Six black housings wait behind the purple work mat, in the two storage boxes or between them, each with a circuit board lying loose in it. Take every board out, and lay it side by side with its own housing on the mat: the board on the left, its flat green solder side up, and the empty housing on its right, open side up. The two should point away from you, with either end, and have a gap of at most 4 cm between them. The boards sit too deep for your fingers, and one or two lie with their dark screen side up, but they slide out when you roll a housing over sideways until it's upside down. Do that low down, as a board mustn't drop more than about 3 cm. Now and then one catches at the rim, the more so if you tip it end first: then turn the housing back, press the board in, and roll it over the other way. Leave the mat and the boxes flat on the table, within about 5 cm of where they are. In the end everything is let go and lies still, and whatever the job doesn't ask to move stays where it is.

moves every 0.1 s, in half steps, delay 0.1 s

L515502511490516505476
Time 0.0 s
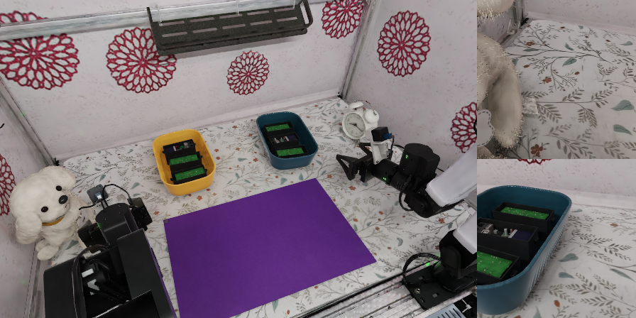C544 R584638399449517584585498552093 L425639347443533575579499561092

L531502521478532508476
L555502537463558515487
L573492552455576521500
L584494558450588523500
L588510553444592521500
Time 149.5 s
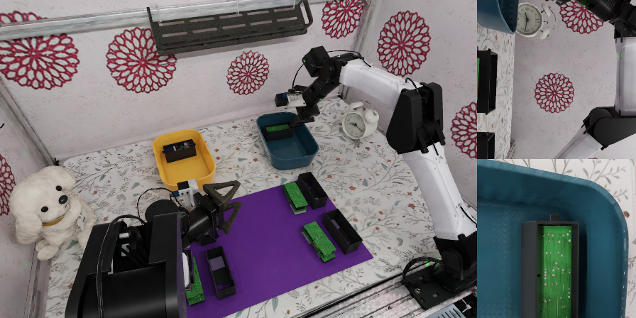C544 R544637440453583528477458588068 L504625349575500566498400502068

R503524497492500499500
R503514499
hold
R500494500
R500494500
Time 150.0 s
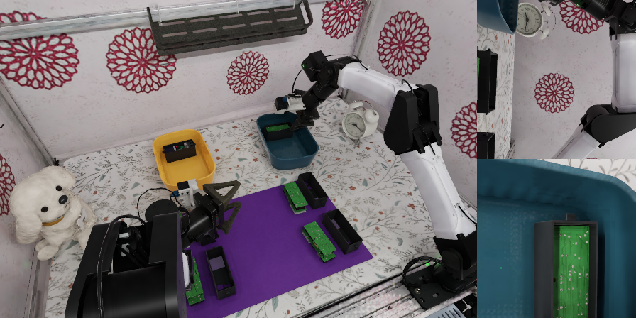C544 R544641439453585524476462589068 L504625349575500566498400502068

R502494501
R500494500
R502494501
R502496501
R500494500
R500496500
R500496500
R485504508504502501500
R472514516506504502500
R455538521506502502500
R445562526
R450586523
R462598519497500497500
R477576520
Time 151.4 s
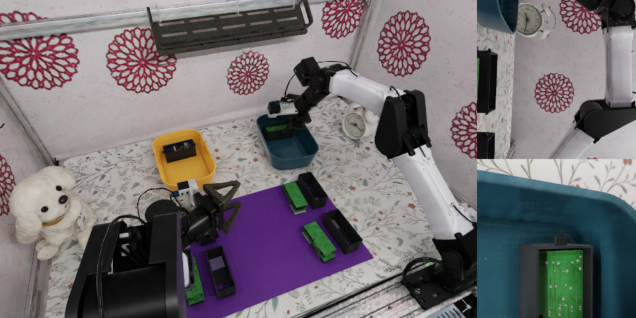C544 R538648442451584525477460589068 L504625349575500566498400502068

R480552523
R484526518
R487514513
R491514503
R494522498
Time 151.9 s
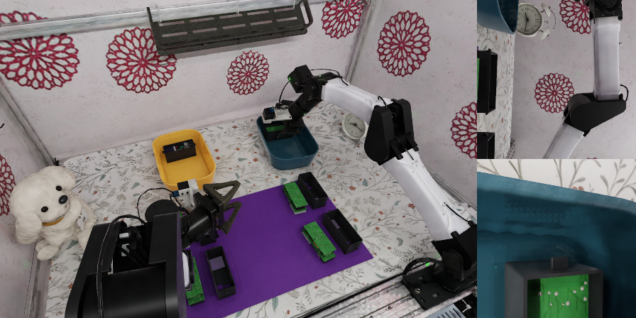C544 R535653445451583526477459588068 L504625349575500566498400502068

R496528494
R496528494
R495528496
R497526497
R499516497
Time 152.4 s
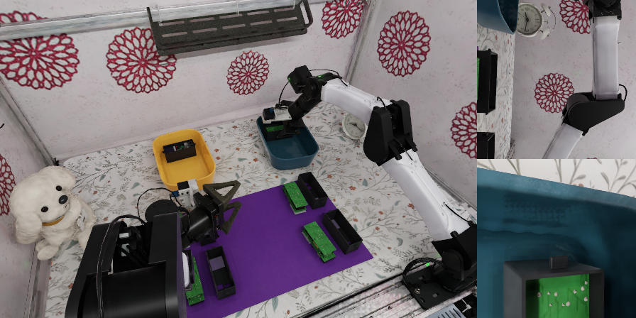C544 R536655446452584525477460589068 L504625349575500566498400502068

R497502497
R496494499
R496494499
R497494501
R499494502
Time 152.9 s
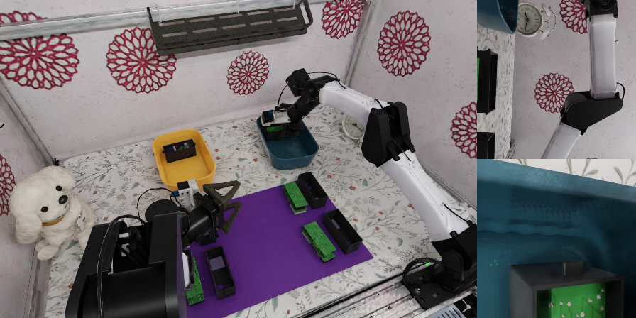C544 R535657445453585525477461589068 L504625349575500566498400502068

R499494502
hold
hold
hold
R500500500502500501460
R500500500502500501460
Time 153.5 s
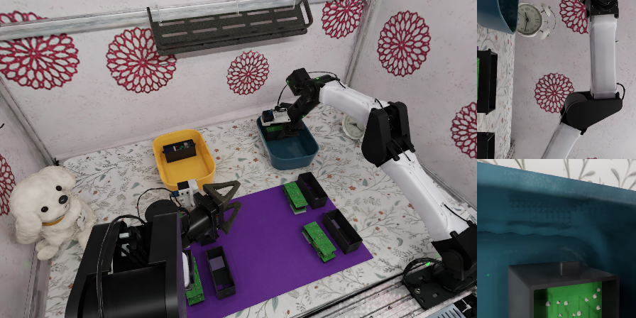C544 R535657445453584525477461589059 L504625349575500566498400502068

R500498500502500501460
R500498500502500501460
R500498500502500501460
hold
hold
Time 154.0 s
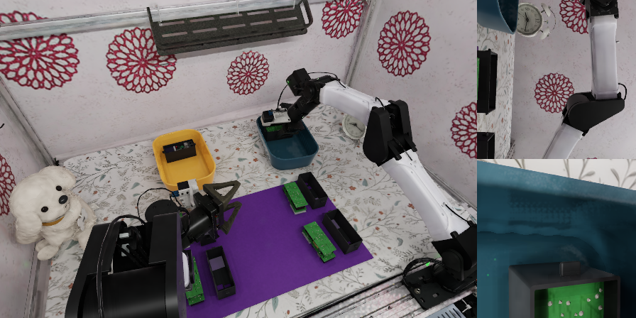C544 R535657445452584526477460589050 L504625349575500566498400502068

hold
hold
R499468504505500504490
R497438508513500506490
R496392505517502512490
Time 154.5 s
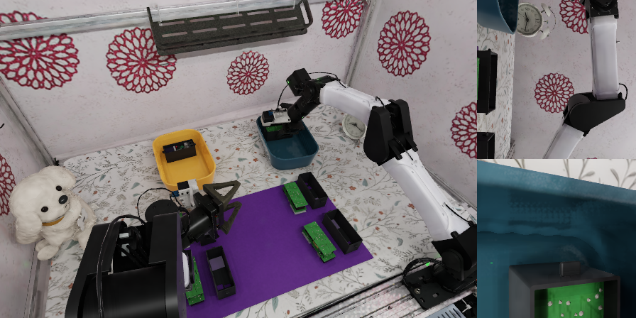C544 R535657445452584526477460589050 L504625349575500566498400502068

R497350503522504516490
R485300487517514531490
R475270473509522543490
R465298435480538554490
R455344402454546563490
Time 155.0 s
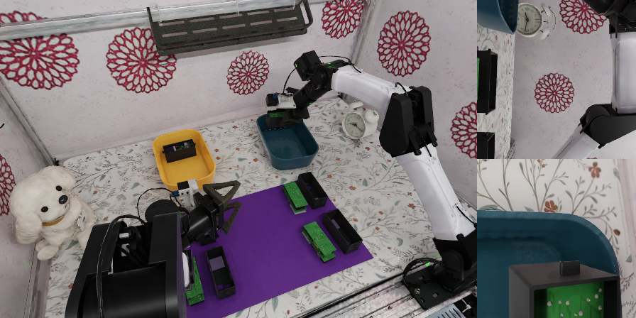C544 R536635441447579532489456589049 L504625349575500566498400502068

R452408380431548561490
R449440382423546559490
R449450394423546559490
R453444400425546559490
R453436402429546561490 L504504508500498500516
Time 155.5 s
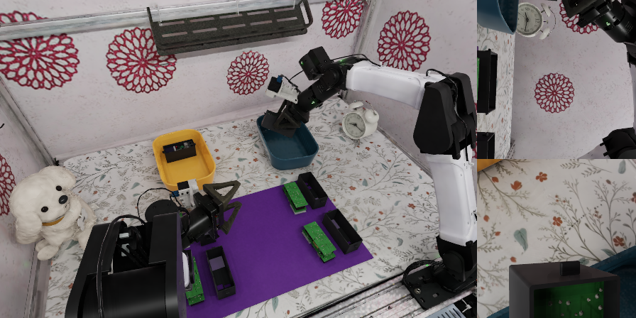C544 R531628418435574517526501597049 L504625349575500566498400502068

R450426405430546563490 L508506515502496501516
R446424408432544564490 L518512521500496500508
R446426410430544565490 L526518523
R447428413430544565490 L534512518
R448428415430546565490 L533502513504502501500
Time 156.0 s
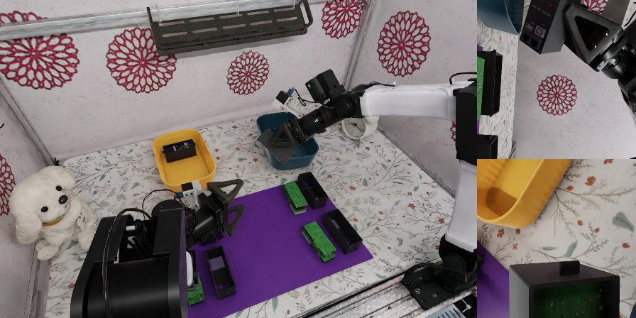C544 R527629395422562506548553570049 L506628350575501566498400504084

R451428418432544564490 L524496510
R452428423435544562490 L513496511
R460448432447536550490 L505498510
R466468438458528537490 L503498509
R471464467478518528490 L506498508
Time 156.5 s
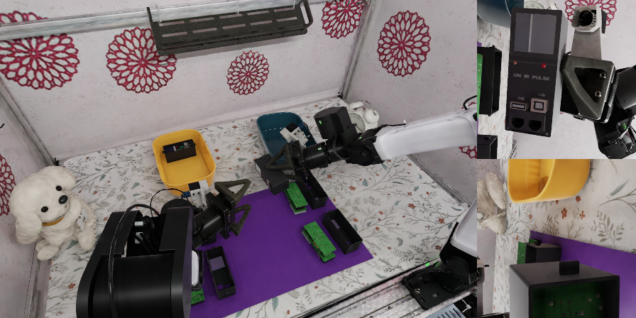C544 R523634373412547503546586522049 L510628350575501566499400503084

R472454489492512525490 L506498508
R475438511504508525490 L504500506
R478436516509506522490
R484442518513504519490
R487446515513502517490
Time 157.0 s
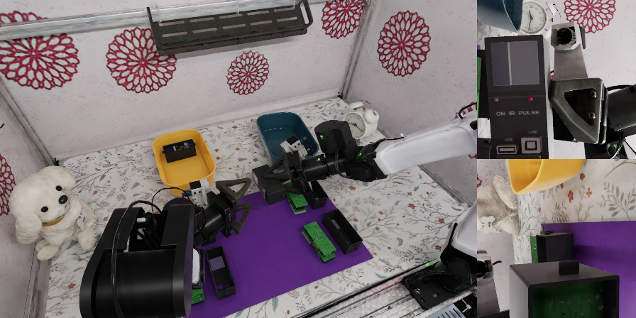C544 R521635368410543503543590508049 L510628351575501566499400502084

R485448512514500515490
R485450512514500515490
R488454511512500515490
R489464509509500511490
R491476508506500506490
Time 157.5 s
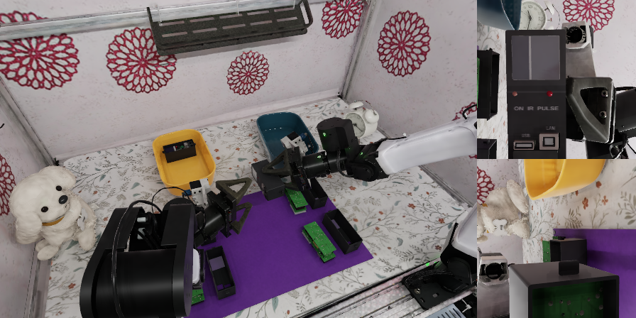C544 R520631368408539505539591511049 L510628351575500566499400502084

R494486506
R496490505
R497496503
hold
hold
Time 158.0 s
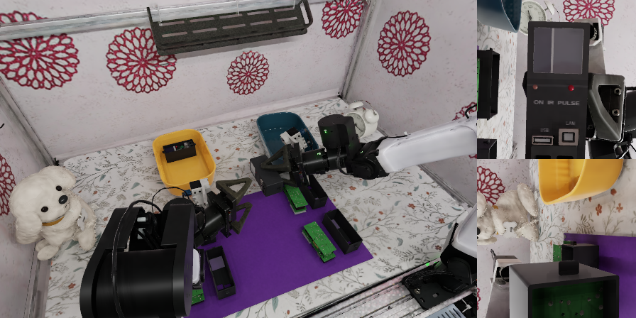C544 R519629369407536506537592513049 L510628351575500566499400502084

hold
L510510520496496501500
L520520542492490499500
L542522558491492501500
R503504499 L553524562491492501500
R503504499 L546514545494498500500
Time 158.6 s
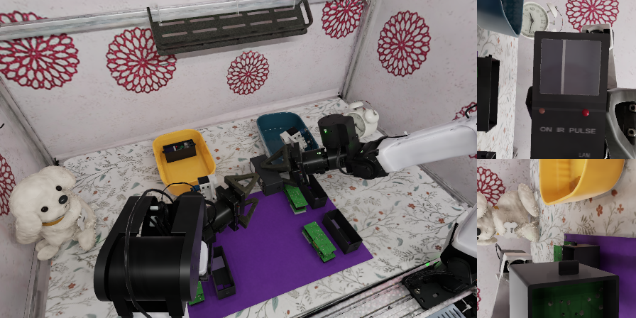C544 R519628369407536506536592513049 L516630357575501566499400502084

R503504499 L533508526496500501500
L511506510496500501460
L501506504496498501460
L497508503496498501460
L497512501494498500460
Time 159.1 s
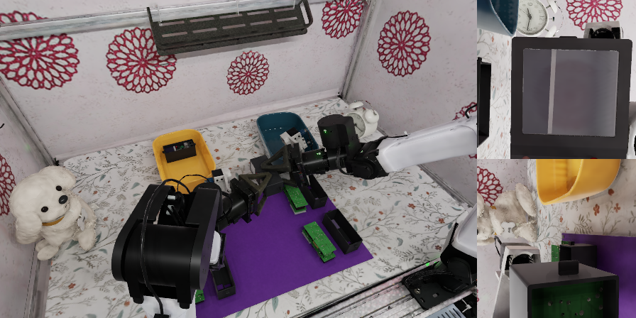C544 R520629369407537506538592513049 L522629361576501565500400502043

L496512501494498500460
L496512501494498500460
L496512501494498500461
L496506499496498499490
L497500497500498500490
R498496499499498502520 L497500497
R498498499499498502520 L497500497
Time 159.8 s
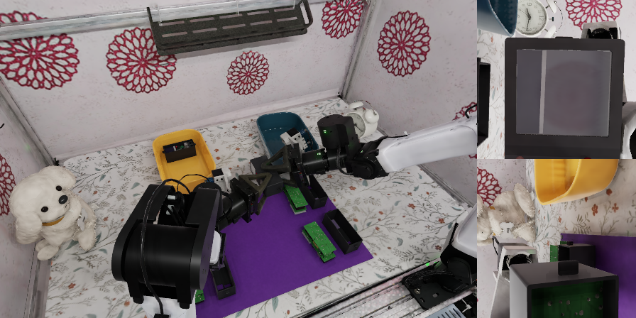C544 R520629369407537506538592513049 L522629361576501565500400501041

R499498497499498502519 L497502497
R501504498 L499492496
R501506498 L499492496
R502506501 L499492497
R502506501 L499492497
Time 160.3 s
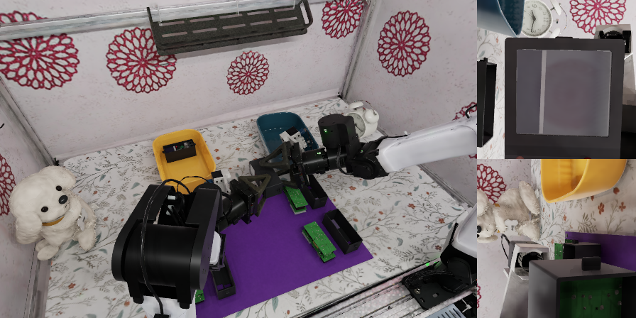C544 R519628369407536505536592514068 L522630361576502565500400503041

R523504495499496497500 L501492498
R546502488499492497500 L501492498
R590502488499490496500 L491518484496506511490
R625506491502492494500 L480546470490512524490
R647528484504500487500 L462588462482510542490
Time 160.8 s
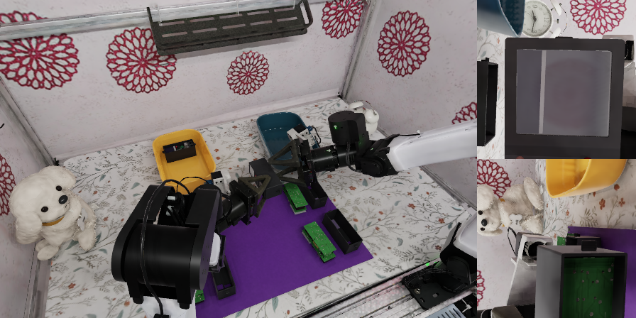C544 R527625369406534504534593516068 L521632360576504565502400504041

R654556467503504480500 L451612458476512557490
R634570460499508478500 L467612472475508568490
R611568464496510480500 L485608487474506571490
R572562474493506483500 L502572501479506563490
R546556482489504484500 L508540507484504554490
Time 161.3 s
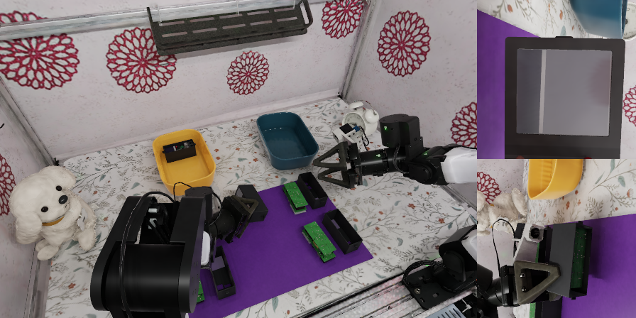C544 R553626367408536515539590521068 L514651356568540561536409519041

R525550487487500487500 L507518504487502546490
R517546487487500489500 L503506503489502540490
R515542486487500489500 L501500503487502538490
R513542485486500491500 L500498500485500537490
R513540487486500491500 L501496498483500539490
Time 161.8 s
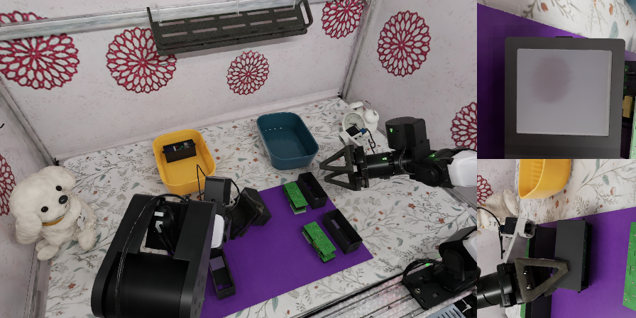C544 R555627367409538516541589521068 L516656357556562555560424525041

R513538487488500492500 L499496496483500539490
R510534491490500492500 L495508490476500545490
R506524494491500495500 L489522484470498551490
R503514497495500496500 L487522481468498559490
R503506499 L484524480463498566490
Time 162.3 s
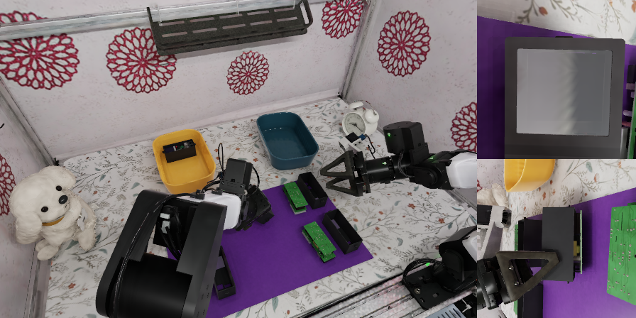C544 R557632366410542514544588517068 L518655358538578549577443530041

L486522478461498571490
L487518477463498574490
L491516478466498571490
L492512478468498565490
L498506482474498552490
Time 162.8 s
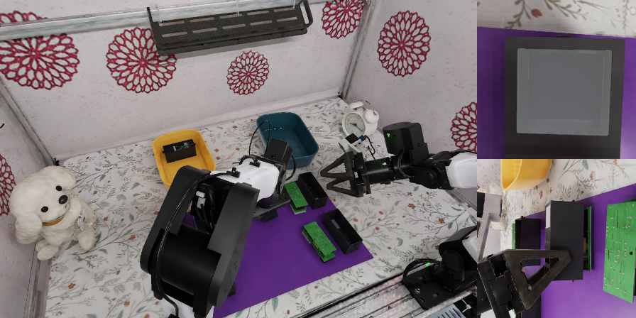C544 R557632365411543513544588517068 L522655360506593536592481533041

L501502485480498542490
L500498487485496527490
L501496490490496516490
L496498488492496510490
L492504487493496508490
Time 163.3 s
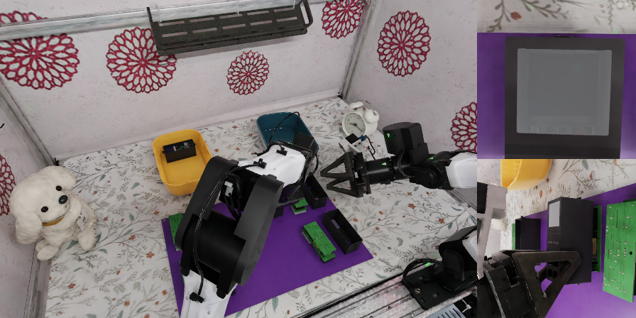C544 R557633365411543513544588517068 L526654362492594532595498532041

L492494491494496506490
L494482494496496505490
L494484494496496505490
L492490491494496504490
L491492489494496504490
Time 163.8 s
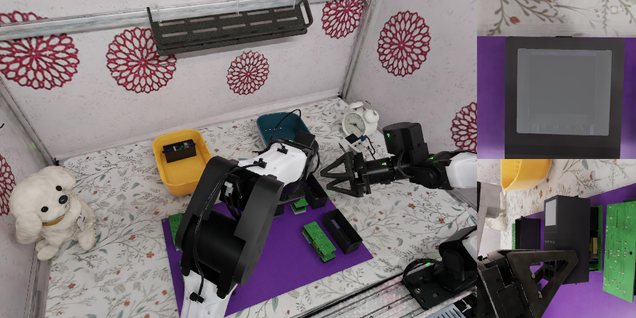C544 R557633365411543513544588517068 L526653362491594532595498532041

L491492490494496504490
L493494489494496504490
L493494489494496504490
L493496489494498504490
L492500491496498505490
L492504491496498505490
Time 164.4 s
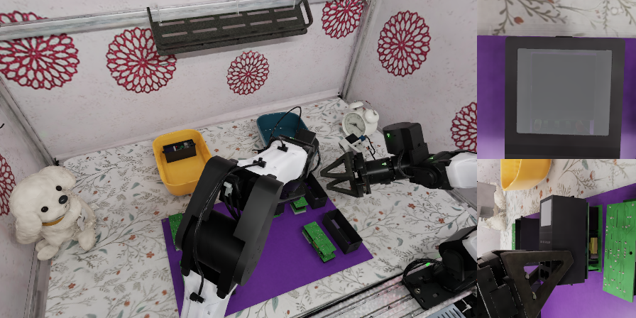C544 R557633365411543513544588517068 L526652362491595531594498533041

L494504494
L495504496
L497504497
L496504499
L496504499
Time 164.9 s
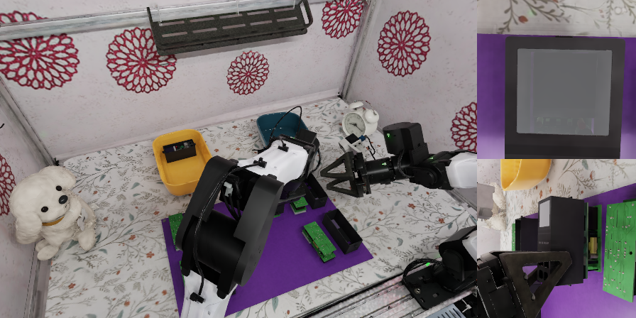C544 R557633365411543514544588517068 L526651362490595531594499533041

L498504499
L499504497
L499504497
L498504499
L498504499
L499504497
L499504497
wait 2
L502488501503500497490
L503476503508500494490
L509456510514502490490
L515440513520502485490
L525392521535504465490
L537348529548506446490
L545340530557510418490
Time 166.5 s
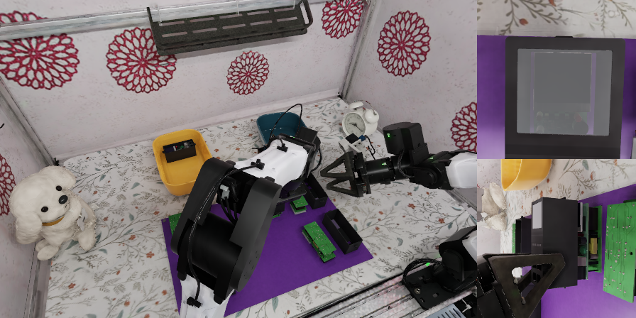C544 R557632366410542514544588517068 L526647361494593535594494533041

L545352534559512400490
R485492506497502509516 L534392524553514393490
R471486511496502520516 L534410524548518394490
R451478515491502533508 L535412520549520392490
R434466514488502542500 L532400519553522391490
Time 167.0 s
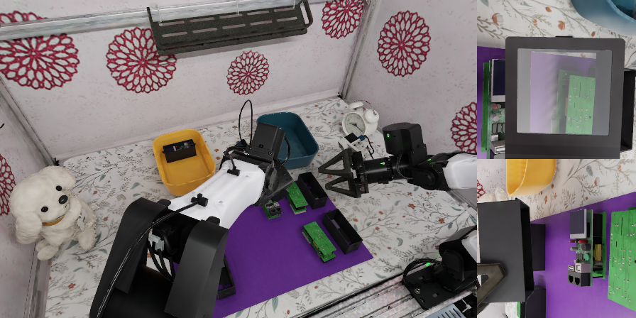C544 R556633367409539515541590515084 L525635361535576554577443529041

R425454511489502551500 L527390515557522393490
R422444512490504556500 L520382511561522394490
R423438514492504556500 L510390508561518400490
R425434517494504557500 L501404503559516406490
R435446510494502544500 L496434499548512419490
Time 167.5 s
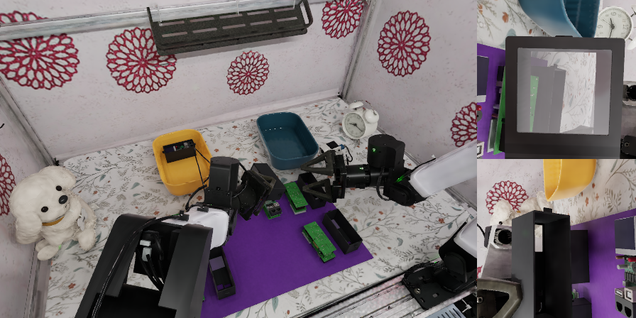C544 R542633368402518511519598502084 L523634362566538564534408520041

R444460502495500534500 L490456492537508432490
R461458504500500525500 L495444490536510449490
R475464506502502520500 L501420490539510465490
R485470508502502513500 L509400492543512479490
R487478506501502509500 L510408491538512487490
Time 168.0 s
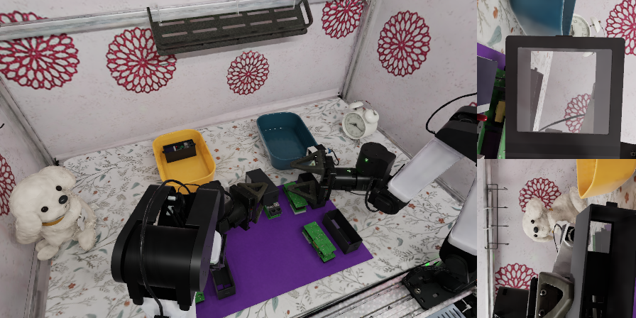C544 R535631367400504509504600498084 L521638362572515568504402517041

R487484506501502504500 L508432488530510493490
R488490504 L506444487525510496490
R488490504 L503450491524508498490
R492494504 L503458492520506498490
R496498505 L502466494517502499490
